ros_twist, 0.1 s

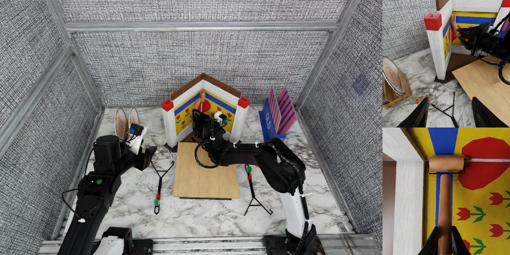R 495 40 214, 95 32 1, 1 0 -100, 18. L 284 216 266, 79 -45 -42, -50 -87 -1, 56. Camera -151 66 873, 65 -1 -76, -2 -100 0

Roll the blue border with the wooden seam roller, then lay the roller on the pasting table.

right_twist: {linear: {x: -0.009, y: -0.103, z: 0.065}, angular: {x: 0.08, y: -0.11, z: -0.30}}
right_gripper: {position: 0.004}
left_twist: {linear: {x: 0.000, y: 0.000, z: 0.000}, angular: {x: 0.00, y: 0.00, z: 0.00}}
left_gripper: {position: 0.056}
